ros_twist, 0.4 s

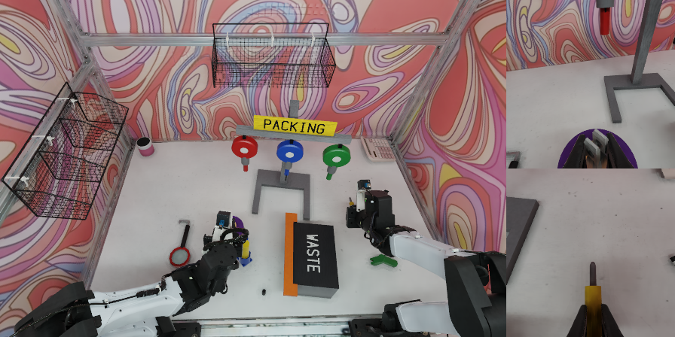R 349 -276 77, 75 -1 -66, 0 -100 1, 13. L 261 124 166, 96 -15 -23, -16 -99 -2, 19. Camera -114 67 872, 63 -1 -78, -2 -100 0

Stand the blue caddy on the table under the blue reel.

right_twist: {linear: {x: 0.000, y: 0.000, z: 0.000}, angular: {x: 0.00, y: 0.00, z: 0.00}}
right_gripper: {position: 0.000}
left_twist: {linear: {x: 0.072, y: -0.075, z: 0.087}, angular: {x: -0.06, y: 0.01, z: -0.49}}
left_gripper: {position: 0.000}
